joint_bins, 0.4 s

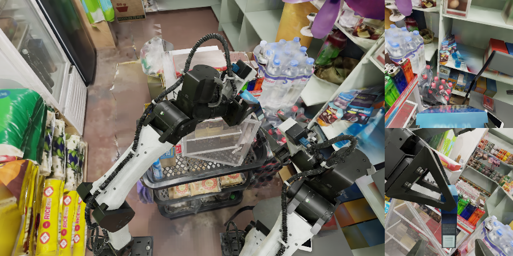R joints -46 44 66 -18 -75 -24, 223 -227 463, 88 48 1, 42 -78 46, 50. L joints -49 103 129 -42 17 -1, 293 -178 475, 38 -88 -27, -90 -42 11, 50. Camera -84 -4 901, 57 -3 -82, -4 -100 1

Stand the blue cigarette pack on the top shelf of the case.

164 132 121 136 163 126 135 128 128 128 128 128 128 126
